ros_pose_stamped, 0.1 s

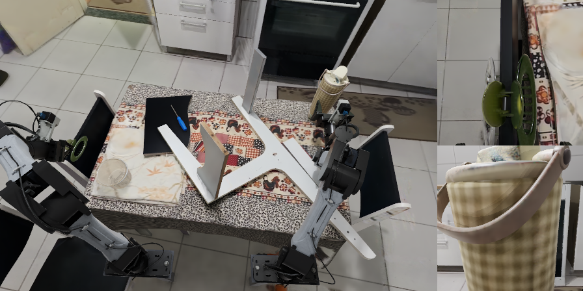R 572 -428 142, 98 -6 17, -6 -100 -2, 92. L 326 521 148, 58 -10 -81, -14 -99 2, 64. Camera -86 -3 891, 52 0 -86, 4 -100 2
right_pose: {position: {x: 0.5720, y: -0.4278, z: 0.1421}, orientation: {x: 0.644, y: -0.028, z: 0.764, w: 0.015}}
right_gripper: {position: 0.0922}
left_pose: {position: {x: 0.3265, y: 0.5208, z: 0.1477}, orientation: {x: 0.949, y: -0.065, z: 0.307, w: 0.030}}
left_gripper: {position: 0.0642}

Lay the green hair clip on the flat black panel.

right_pose: {position: {x: 0.5492, y: -0.4237, z: 0.1646}, orientation: {x: 0.652, y: -0.010, z: 0.758, w: 0.014}}
left_pose: {position: {x: 0.3383, y: 0.5213, z: 0.1214}, orientation: {x: 0.955, y: -0.054, z: 0.289, w: 0.036}}
left_gripper: {position: 0.0644}
